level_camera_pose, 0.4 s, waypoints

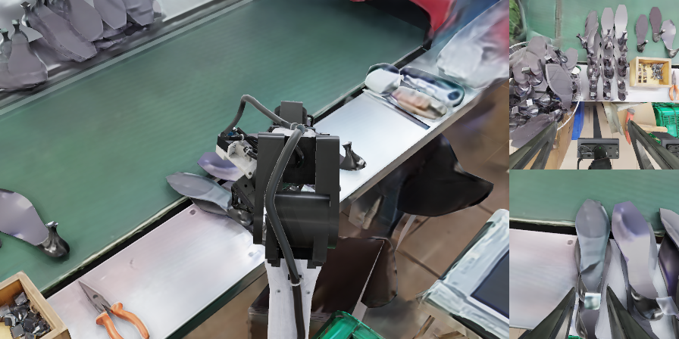R -9 796 750, -43 83 36, 65 1 76, 39. L -507 539 158, -33 87 36, 71 -2 70, 92. Camera 878, 1 69 72, 100 -1 0
R498699437457583536565501576039 L373635289467587536571498570092

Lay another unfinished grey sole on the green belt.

R498699438456583535564501576000
